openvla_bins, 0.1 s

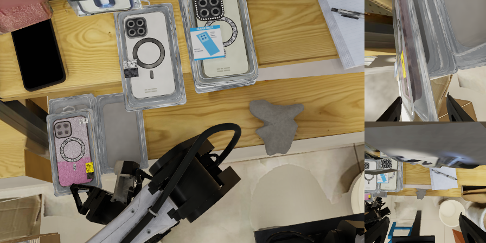R 245 -129 427, -6 -26 96, 99 -16 1, 92. L -218 154 933, -76 -41 51, 40 33 86, 55. Camera 698, 0 -22 -97

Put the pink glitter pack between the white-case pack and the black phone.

128 128 128 128 128 128 255 128 129 127 127 128 128 41
